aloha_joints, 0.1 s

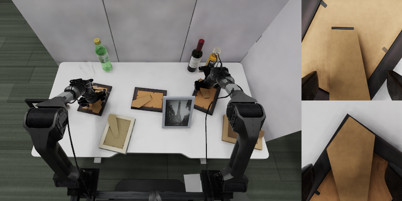R joints 2 131 -96 -2 48 -7, 495 -295 36, 25 3 -97, 18 -98 1, 84. L joints -1 113 -68 3 41 -22, 383 316 35, 10 3 -99, 36 -93 1, 81. Camera 3 -5 848, 44 2 -90, 3 -100 -1
[-0.020, 1.969, -1.194, 0.053, 0.721, -0.378, 0.83, 0.032, 2.281, -1.672, -0.038, 0.831, -0.126, 0.86]

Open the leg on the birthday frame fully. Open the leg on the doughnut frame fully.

[-0.018, 1.988, -1.180, 0.070, 0.701, -0.389, 0.82, 0.030, 2.306, -1.684, -0.039, 0.828, -0.126, 0.85]
